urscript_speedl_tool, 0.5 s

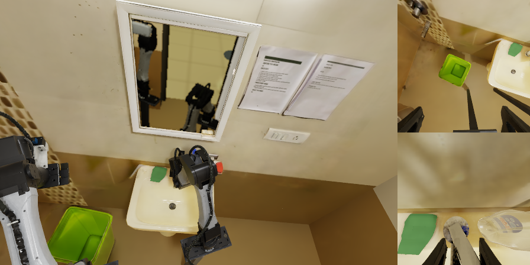R 57 1038 617, 5 67 74, 100 -2 -4, 40. L -372 659 320, -16 86 48, 96 2 29, 93. Camera 1177, 12 75 65, 99 -16 0

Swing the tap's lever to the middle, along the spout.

speedl(in_tool([-0.002, -0.009, -0.003, -0.02, 0.00, 0.00]), a=5) # right
rq_move(166) # right
speedl(in_tool([0.000, 0.000, 0.000, 0.00, 0.00, 0.00]), a=5) # left
rq_move(0) # left
